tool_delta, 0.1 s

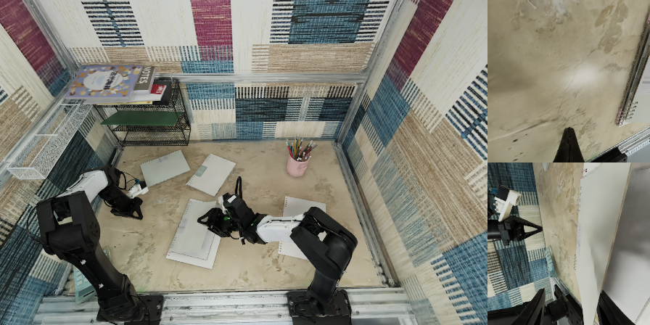R -145 800 361, -85 49 20, 49 87 -9, 52. L -407 836 404, 33 94 -10, 92 -34 -20, 0. Camera 905, 0 78 63, 100 0 0

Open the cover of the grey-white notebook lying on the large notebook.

R497479508496498503510 L500500500
